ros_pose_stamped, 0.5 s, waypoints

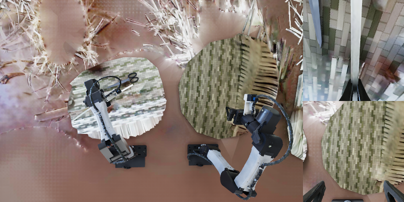R 275 -278 306, 46 0 -89, -1 -100 -1, 93. L 312 384 53, -2 0 -100, -87 -49 2, 9. Camera 314 222 1143, 0 -10 -99, 1 -99 10
right_pose: {position: {x: 0.2754, y: -0.2779, z: 0.3064}, orientation: {x: -0.971, y: 0.006, z: -0.239, w: 0.002}}
right_gripper: {position: 0.0932}
left_pose: {position: {x: 0.3119, y: 0.3843, z: 0.0531}, orientation: {x: 0.863, y: -0.504, z: -0.009, w: 0.007}}
left_gripper: {position: 0.0092}

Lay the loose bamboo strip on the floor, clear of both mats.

right_pose: {position: {x: 0.2754, y: -0.2779, z: 0.3065}, orientation: {x: -0.971, y: 0.006, z: -0.239, w: 0.002}}
left_pose: {position: {x: 0.2130, y: 0.5735, z: 0.0763}, orientation: {x: 0.979, y: -0.206, z: -0.001, w: -0.005}}
left_gripper: {position: 0.0000}
